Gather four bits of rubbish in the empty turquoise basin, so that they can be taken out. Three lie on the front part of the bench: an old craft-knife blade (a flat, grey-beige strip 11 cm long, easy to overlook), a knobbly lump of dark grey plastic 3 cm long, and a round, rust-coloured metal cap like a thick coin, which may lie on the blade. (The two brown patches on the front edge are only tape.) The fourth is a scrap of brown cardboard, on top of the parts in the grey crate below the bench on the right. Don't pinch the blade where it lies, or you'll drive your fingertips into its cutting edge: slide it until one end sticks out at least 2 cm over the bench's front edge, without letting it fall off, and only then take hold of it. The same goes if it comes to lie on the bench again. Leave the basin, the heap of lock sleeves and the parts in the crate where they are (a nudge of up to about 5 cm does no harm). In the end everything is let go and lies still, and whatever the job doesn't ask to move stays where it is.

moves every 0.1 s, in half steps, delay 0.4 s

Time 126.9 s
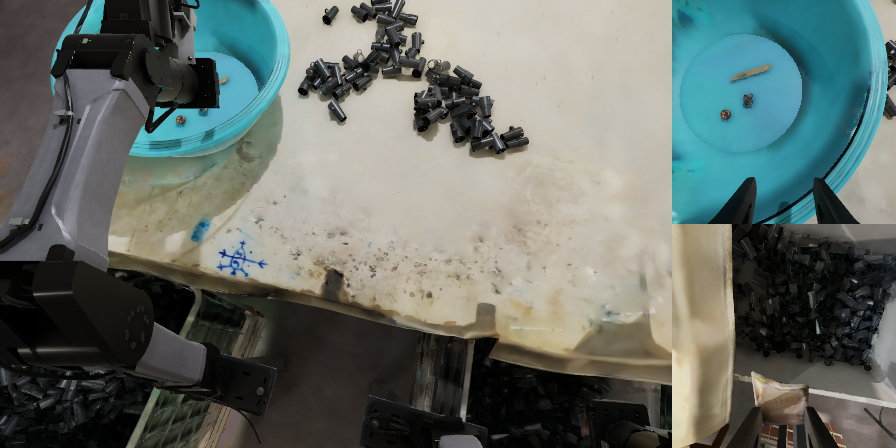C571 R604664221520598503495504400031 L443623354499582558600500501042

hold
hold
hold
hold
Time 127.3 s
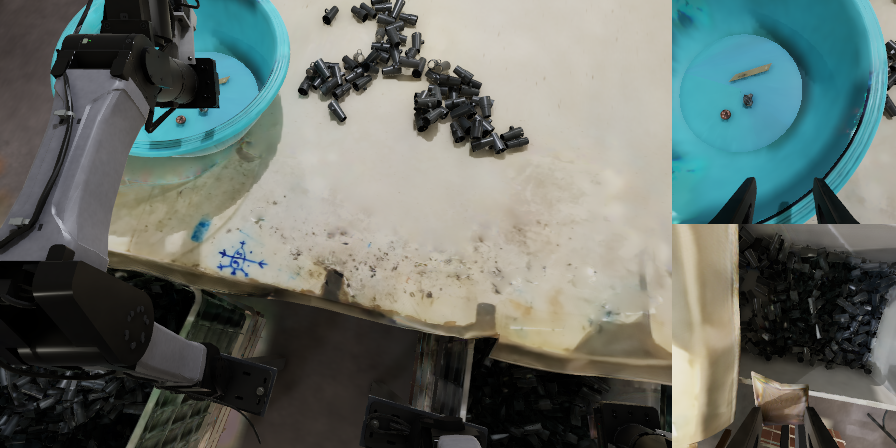C571 R605661221524597504494506400031 L443623354499582558600500501042

R491498529502494500500
R481496558502486500500
R481496558502486500500
R469496567502482501500
R461500567501484504500
R453500579501480506500
R460504557501486504500
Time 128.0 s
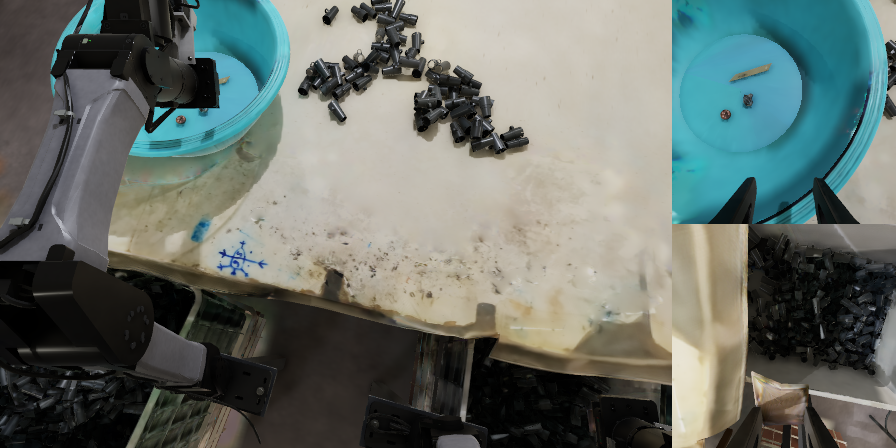C571 R604660225524597506498507400031 L443623354499582558600500501042

R456506548499488504500
R449504552499486504500
R436506565499480506500
R447510544498486507500
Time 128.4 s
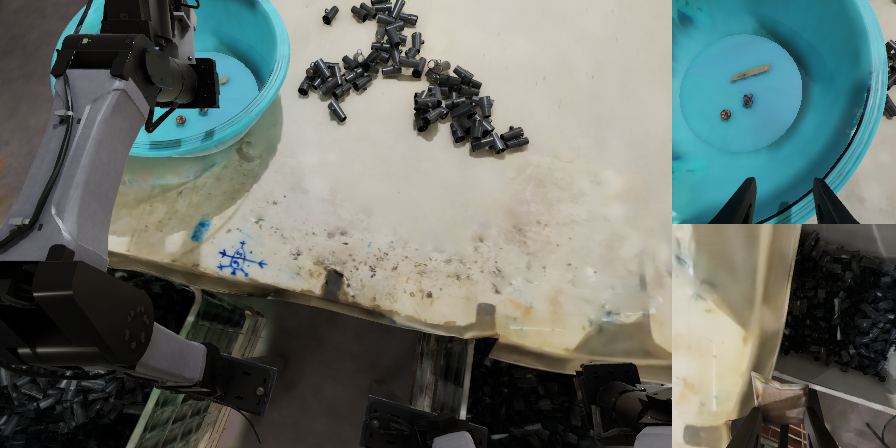C571 R600658238524597511509509401031 L443623354499582558600500501042

R445512536498488507500
R437514538498486507500
R424512551497480505500
R440512533495486505500
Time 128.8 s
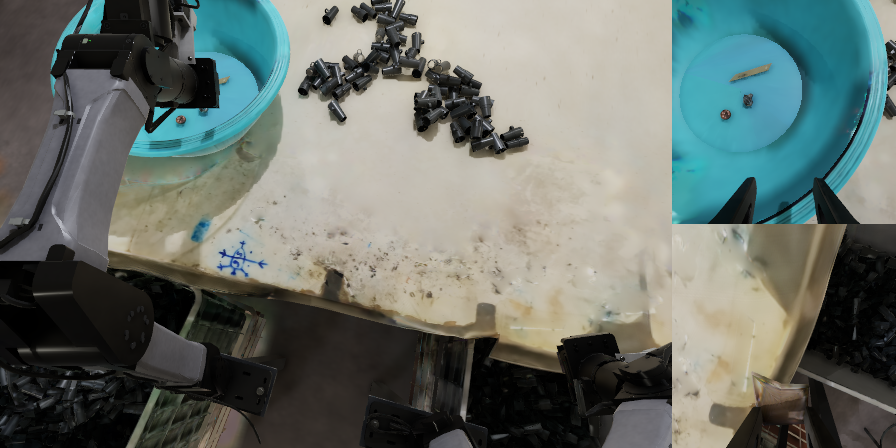C571 R594656248523596515518511402031 L443623354499582558600500501042

R441512529495488505500
R438514532495486505500
R425510545495478505500
R443512528495484503500
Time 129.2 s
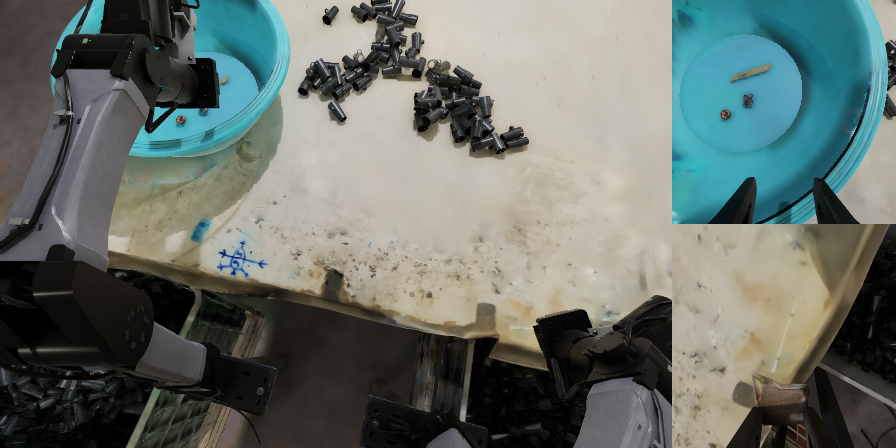C571 R586655256519596519528513405031 L443623354499582558600500501042

R446512525494488501500
R444510530494486501500
R430508542494480501500
R451508526492486500500
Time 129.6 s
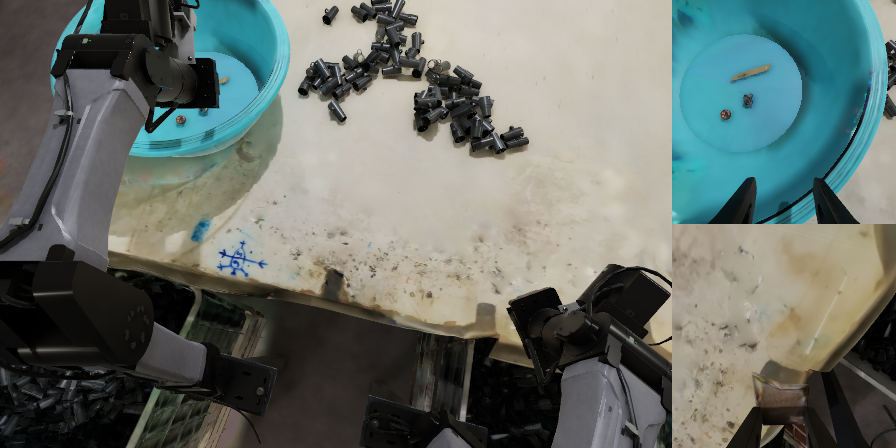C571 R577655264515596522538515409031 L443623354499582558600500501042

R456508529491488498500
R453508536491486498500
R440510548491480498500
R459510533493486496500
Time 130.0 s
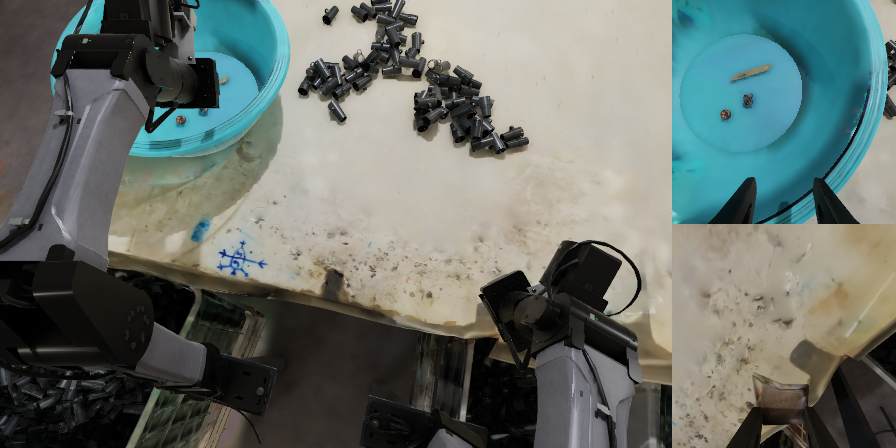C571 R566655271510597524547516413031 L443623354499582558600500501042

R461512532492490494500
R456514538492488494500
R442514551492482494500
R461512536494488493500
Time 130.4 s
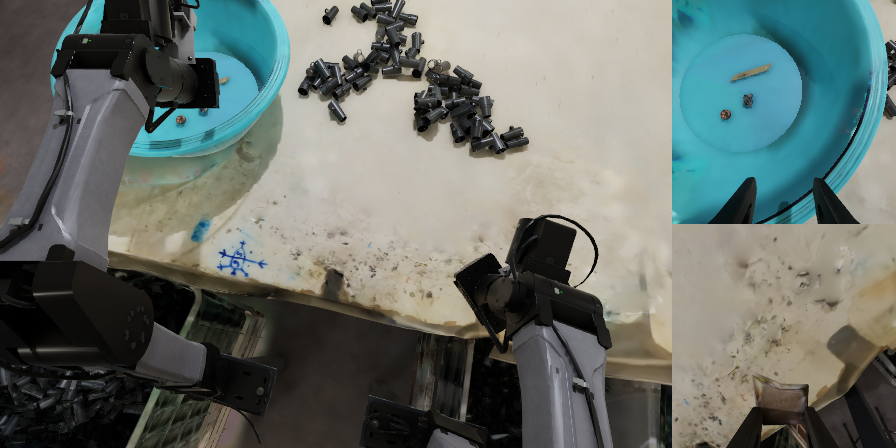C571 R557655277506597524555517418031 L443623354499582558600500501042

R463514536496490491500
R456516540496490491500
R440520550496484491500
R458520539496488491500
